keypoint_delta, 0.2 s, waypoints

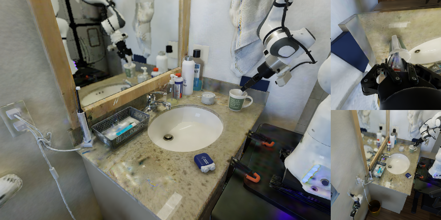R 427 387 881, -43 82 37, -66 -1 -75, 54. Camera 516, 0 51 86, 100 1 0

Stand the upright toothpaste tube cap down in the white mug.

R499502503475498474526499532
